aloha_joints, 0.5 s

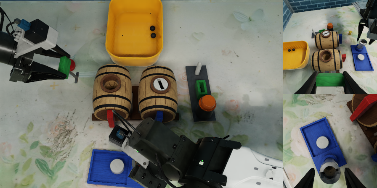R joints 61 86 51 -25 0 -1, 175 8 87, 24 44 -87, 88 -47 0, 52. L joints 1 107 94 -81 58 99, 343 169 221, -1 -85 -53, -99 7 -8, 44. Camera 11 4 730, 46 0 -89, 0 -100 0
[0.026, 1.872, 1.648, -1.406, 1.011, 1.735, 0.48, 1.069, 1.496, 0.887, -0.429, 0.003, -0.019, 0.56]

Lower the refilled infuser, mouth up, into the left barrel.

[0.026, 1.872, 1.648, -1.406, 1.011, 1.735, 0.00, 1.068, 1.498, 0.887, -0.425, 0.002, -0.021, 0.10]
